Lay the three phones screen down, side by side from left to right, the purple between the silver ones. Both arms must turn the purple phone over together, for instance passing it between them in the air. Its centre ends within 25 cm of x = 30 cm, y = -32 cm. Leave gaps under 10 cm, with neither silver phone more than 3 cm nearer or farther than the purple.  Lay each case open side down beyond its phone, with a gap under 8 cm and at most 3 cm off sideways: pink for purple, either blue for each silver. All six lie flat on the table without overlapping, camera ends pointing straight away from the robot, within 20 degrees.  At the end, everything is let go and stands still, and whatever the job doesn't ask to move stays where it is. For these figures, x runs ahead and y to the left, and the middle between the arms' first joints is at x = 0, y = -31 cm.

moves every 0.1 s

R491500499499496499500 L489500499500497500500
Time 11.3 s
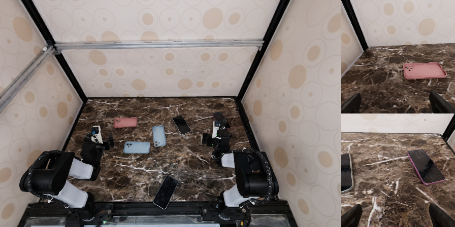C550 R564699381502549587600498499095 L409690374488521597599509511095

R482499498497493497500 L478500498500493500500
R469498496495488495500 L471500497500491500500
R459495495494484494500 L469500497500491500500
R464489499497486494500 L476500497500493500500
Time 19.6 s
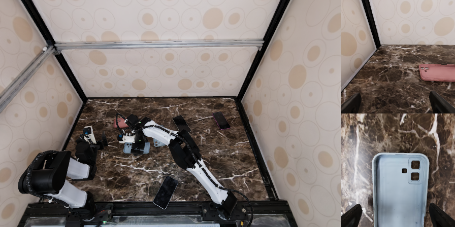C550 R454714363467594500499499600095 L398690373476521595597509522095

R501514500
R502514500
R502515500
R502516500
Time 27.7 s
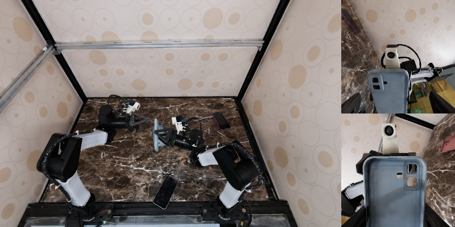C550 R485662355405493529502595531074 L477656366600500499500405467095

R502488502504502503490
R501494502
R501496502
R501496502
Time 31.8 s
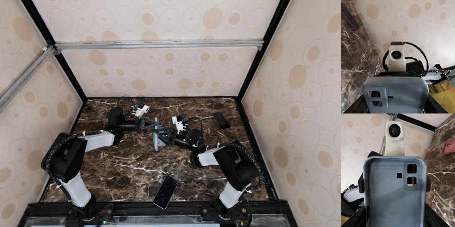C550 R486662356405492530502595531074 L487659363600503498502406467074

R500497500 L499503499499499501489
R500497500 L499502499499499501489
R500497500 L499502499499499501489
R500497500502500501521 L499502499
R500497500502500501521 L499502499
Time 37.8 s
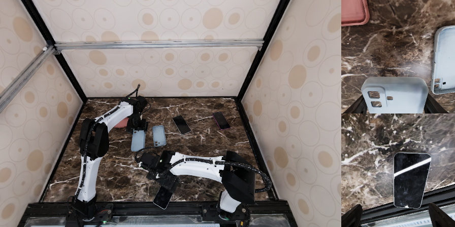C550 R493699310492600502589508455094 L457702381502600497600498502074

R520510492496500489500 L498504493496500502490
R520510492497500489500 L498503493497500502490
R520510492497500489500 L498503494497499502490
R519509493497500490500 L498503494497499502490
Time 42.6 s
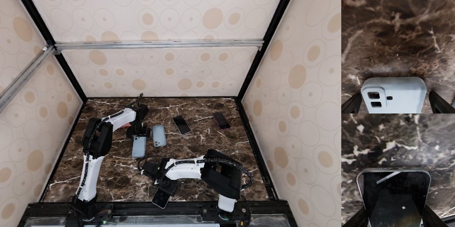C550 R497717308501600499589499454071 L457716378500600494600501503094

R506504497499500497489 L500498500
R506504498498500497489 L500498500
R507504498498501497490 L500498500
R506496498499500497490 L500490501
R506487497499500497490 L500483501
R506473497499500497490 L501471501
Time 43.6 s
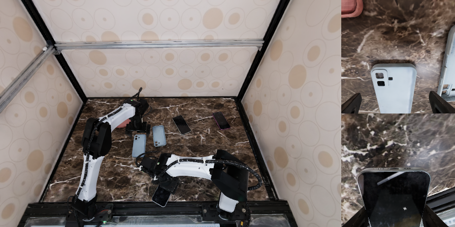C550 R498705308502600498589497454071 L457706379499600493600501503094

R498459518501498517490 L502460493514513498500
R497466524502497522490 L504464493519518497500
R493470526503495526490 L507470497523521496500
R488472526504494528490 L508474503525522495500
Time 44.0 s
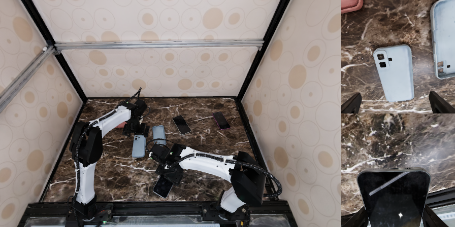C550 R500696315485599499587512453071 L457699372501600503599500488094

R483471528505493531490 L508477507526522495500
R480469529506492532490 L510475510528522495500
R478467530507492534490 L512473511529523495500
R477465530507491535490 L513471511529523494500
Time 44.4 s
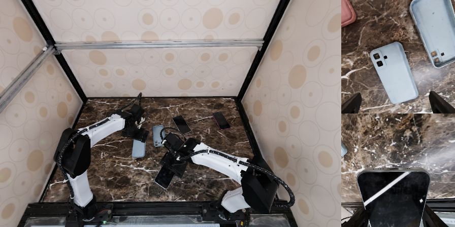C550 R500692324463593499582532453071 L457697369507598520595500468094

R476463530508491536490 L513470512530523494500
R475460530509491537490 L513470512530523494500
R474457530510491537490 L514470511530523494500
R474454530511490538490 L516468511530523493500
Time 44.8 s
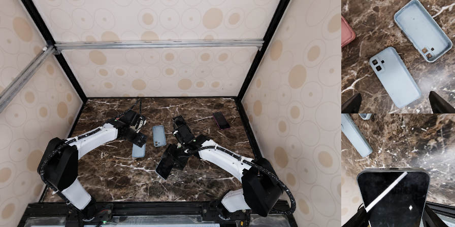C550 R498687332441581500572552454071 L458695367515592536586505450094

R475451531512490539490 L517467510530523492500
R476451531513490539490 L517465510531524492500
R477453530513490538490 L519464509531524492500
R478454530513490537490 L519463509531524492500
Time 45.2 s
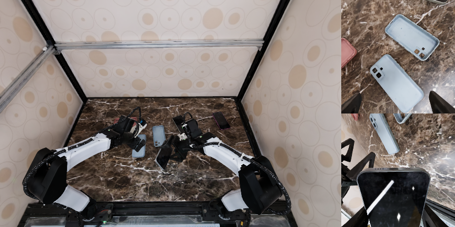C550 R495680341421561502555572457071 L459692366527583548575514435094

R480452530513490538490 L519462508531524491500
R481449530513491538490 L518461508531524491500
R483447530514491538490 L518459507532524491500
R483445528514491538490 L517458507533524491500
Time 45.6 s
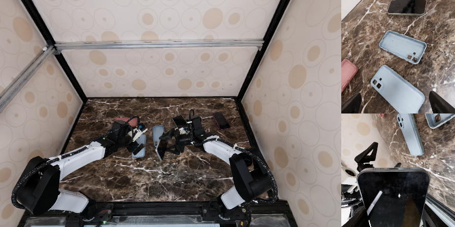C550 R492676351407537502533585459071 L461690364541573555560523424094

R484443528515491538490 L517457505533525490500
R483445522516491534490 L517456504533525490500
R483446516517492529490 L517454503533525490500
R486450507517493522490 L517453501534525490500
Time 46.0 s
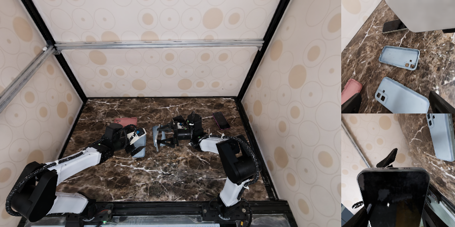C550 R488671359401514502512591460071 L463687363557560557545535418094

R490456500516494516490 L517453499534525491500
R495460497516495512490 L516454497534525491500
R496467496515495509490 L516453496535526491500
R497473497513496507490 L514454494535526491500
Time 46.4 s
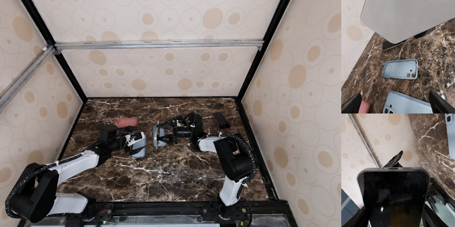C550 R487666360400506501506593463071 L466682362571545554531549419094

R497476497512496506490 L514455492534526491500
R497477498512497505490 L514459490533526492500
R497477498512497505490 L513463489533526492500
R497478498512497505490 L512467487532526493500
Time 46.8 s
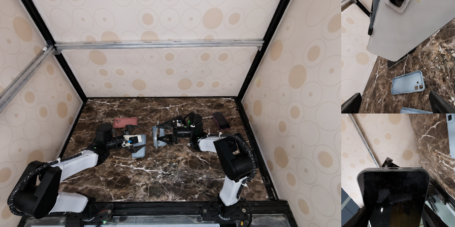C550 R487666360400506500506593463071 L468676361584529546518565426094

R497478498512497505490 L511467486532526493500
R497478498512497505490 L510467484532526493500
R497478498512497505490 L509466484532525493500
R497477498512497505490 L508465485533525493500
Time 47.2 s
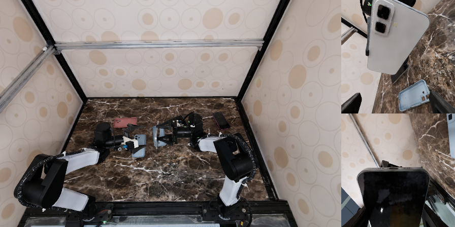C550 R487666360400506499506593463071 L471673359593518531506577436094

R498478499512498505490 L508464486534525492500
R498480500511498505490 L509463487533525492500
R499482501510499504490 L509466486531523493500
R499483501509499504490 L507470487527519494500
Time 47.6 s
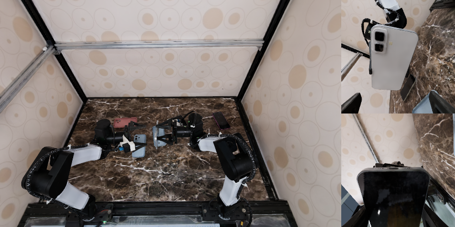C550 R486664359400504498505594466071 L473667357599508514500588453094

R499484501508500503490 L507475489523514495500
R499484501508500503490 L507481490519511496500
R499485501508500503490 L508483492517510497500
R499485502508500503490 L508483493515509497500
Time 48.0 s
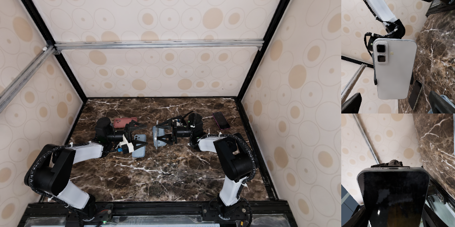C550 R486664359400504498505594466071 L475664355600504505498593463094

R499485502508500503490 L508485495513507497500
R499485502508500503490 L507488495510505498500
R499485502508500503490 L505489496509503498500
R499485502508500503490 L503488497509503498500
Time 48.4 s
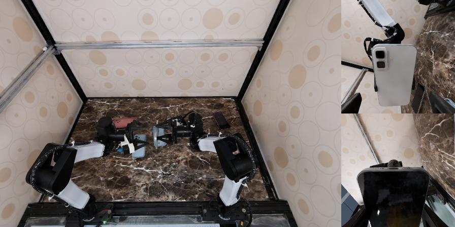C550 R486664359400504498504594467071 L477664355600504502497594466094

R500486501507500503490 L502489498508502498500
R500489500506500503490 L501489498508502498500
R500492499504500502490 L501489498508502498500
R500494499 L501489498508502498500
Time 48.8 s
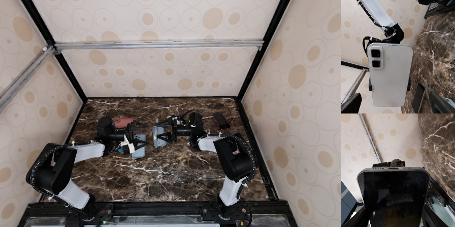C550 R486662360400502498503596472071 L477664355600504502497594466094

R500496499 L501489498508502498500
R500496499 L501489498507502498500
R501497499 L501489498507502498500
R500497499 L501489499507502498500
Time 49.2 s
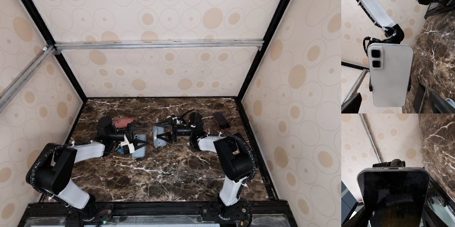C550 R486661360400502498502596472071 L477663355600504502497595467094

R501497499 L501490499506502498500
R501497499 L501490499506502498500
R501497499 L501492498505501498500
R500497499 L501493498505501499500
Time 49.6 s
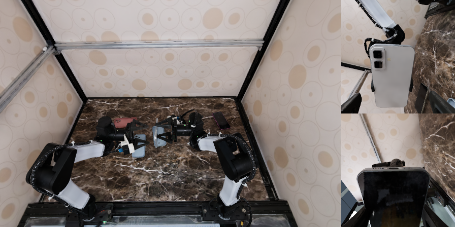C550 R486661359400502498502596473071 L477663355600503502498595470094

R500497500 L501493498504501499500
R501497500 L501494499503501499500
R501497500 L501494499503501499500
R501497500 L501494499503501499500
R500497500 L501494499503501499500
R500497500 L501494498503501499500
R500497500 L501494498503501499500
R500497500 L501494499503501499500
R500497500 L501494499503501499500
R500497500 L501494499503501499500
R501497500 L501494499503501499500
R500499500 L501493500503500498500
R500500500 L500493501503499498500
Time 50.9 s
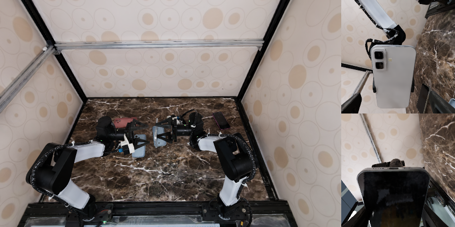C550 R486661359400502498502596473071 L477661355600502502499596472095

L500492501503499498500
L501493501502499498500
L505495501501498498500
L510496500501497499500
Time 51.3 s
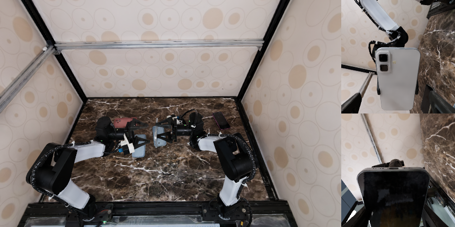C550 R486661359400501498502597474071 L478659354600500501500597475095

L515498500500496499500
L516499502499495499500
L513499503499495499500
L510500505499494499500
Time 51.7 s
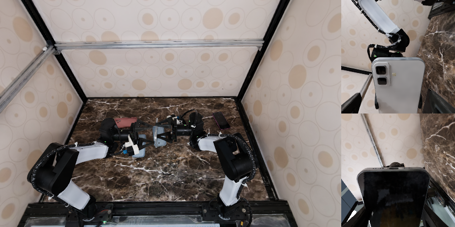C550 R486661359400501498502596474071 L483659353600500501501597475095

L508500506499494500500
L508501505499494500500
L508501505499494500500
L505501505499495500500
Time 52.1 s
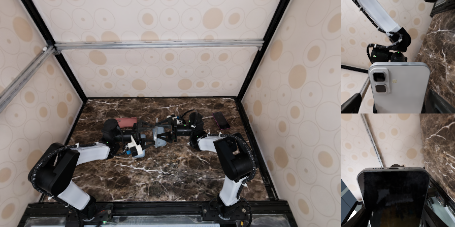C550 R486661359400501498502596474071 L486659353600499504502597475095

L505501505499495500500
L504501504499495500500
L504501504499496500500
L501501504499497500500
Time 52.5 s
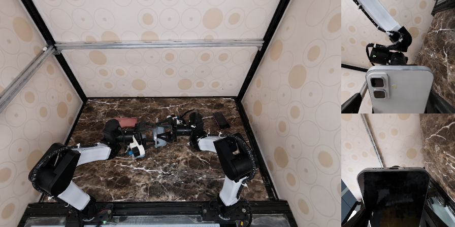C550 R486661359400501498502596474071 L488659353600499506502597475095

L500501504499497500500
L499501504
L499501504
L499501503
L499501503
L499501503
L499501503
L499501503
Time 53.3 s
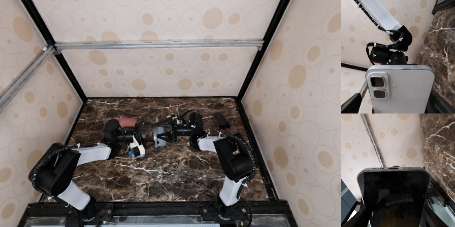C550 R486661359400501498502596473071 L488659353600499507502597475095

L499501503
L499501502
hold
hold
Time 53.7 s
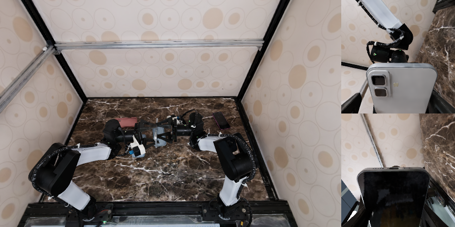C550 R486661359400501498502596473071 L488659354600499508503597475095

hold
L500501500499500500465
L500501500499500500465
L500499500501500500481
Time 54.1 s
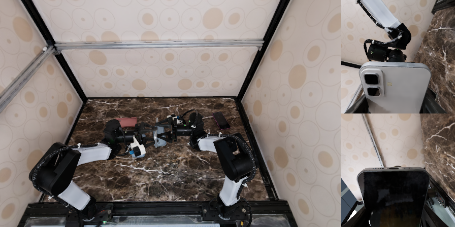C550 R486660360400501499501597474071 L488660354600500508502596472072

R500503500 L499496500502500499489
R500503500 L500496500502500499489
R500503500 L500496499502500499489
R500503500499499499524 L500496499
R500503500499499499524 L499496500
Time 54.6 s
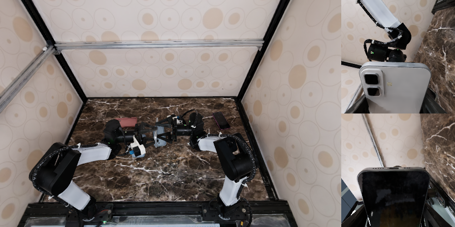C550 R486660359400501498501597474085 L488660354600500508502596472072

R500502500499500499517 L499496500
R500502500 L500496499
R500502500 L500496499
R500502500 L500496499
R505502501 L493496501
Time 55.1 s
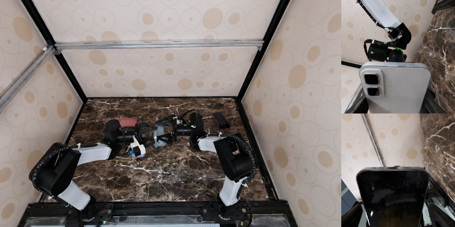C550 R486661359400501498502596474094 L488660354600500508502596472072

R510502503 L487497501
R519502505 L478498502
R526502506 L472498501503501499490
R526506511502501495500 L479496497481502497490
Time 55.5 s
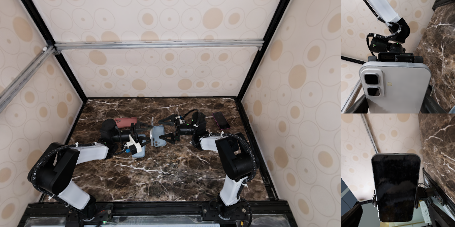C550 R491662361400502499502596473094 L481662357599501512502595468072

R522509512505502492500 L490492493459504495490
R516510515508502488500 L497490491442505493490
R513509519510502486500 L499489491432504492490
R513512521511503483500 L499489492428504492490
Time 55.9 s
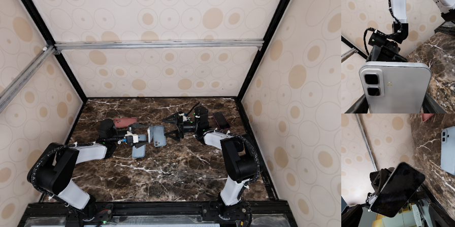C550 R495664367401512502512597481094 L480663356599502510507562421071

R514517521510504481500 L499489493425504492490
R515522519509504479500 L497492492445500495490
R516524520508504478500 L497494490465497499490
R517527520508503476500 L494500488478492504490
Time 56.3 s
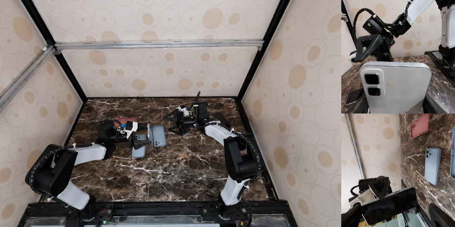C550 R497666373405529509529596493094 L479663354599504510510509401071

R517531521506502475500 L492503487483489508490
R518533521506501474500 L491510488484486512490
R518532521505501474500 L491516488484485514490
R519530520505500473500 L490521489484485515490
